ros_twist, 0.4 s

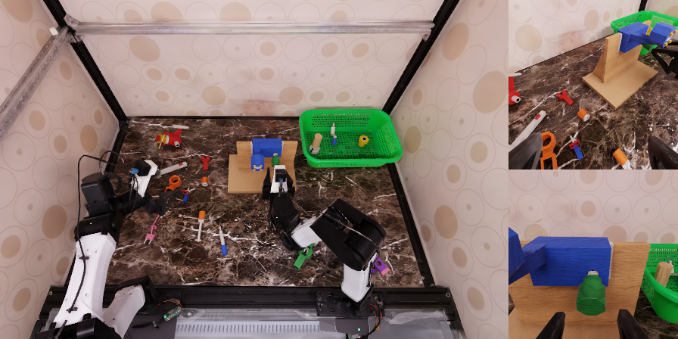R 383 -88 147, 100 2 0, 2 -100 0, 44. L 295 246 222, 70 -62 -36, -66 -75 1, 90. Camera -89 -15 912, 53 0 -85, 0 -100 0

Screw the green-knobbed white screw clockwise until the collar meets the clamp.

right_twist: {linear: {x: 0.048, y: -0.001, z: -0.001}, angular: {x: 0.01, y: -0.01, z: -0.01}}
right_gripper: {position: 0.045}
left_twist: {linear: {x: 0.000, y: 0.000, z: 0.000}, angular: {x: 0.00, y: 0.00, z: 0.00}}
left_gripper: {position: 0.089}
